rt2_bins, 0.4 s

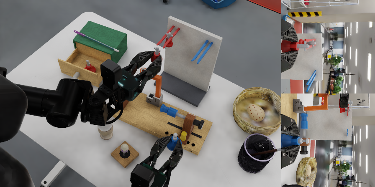R 430 -142 128, 99 10 -8, 10 -100 1, 19. L 587 33 231, 100 -6 0, -6 -100 0, 19. Camera 18 -325 967, 47 34 -81, 59 -81 0

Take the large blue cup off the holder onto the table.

0 103 119 103 128 131 126 255 133 129 127 128 128 128 255
